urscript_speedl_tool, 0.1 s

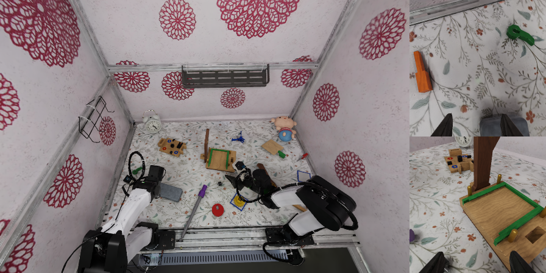R 128 797 422, -68 34 65, 69 0 73, 60. L -313 808 336, -52 78 35, 40 -13 91, 46. Camera 891, -1 77 64, 100 1 0

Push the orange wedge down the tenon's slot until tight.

speedl(in_tool([0.000, 0.000, 0.000, 0.00, 0.00, 0.00]), a=5) # right
rq_move(97) # right
speedl(in_tool([0.006, -0.056, 0.043, 0.37, 0.25, -0.26]), a=5) # left
rq_move(135) # left
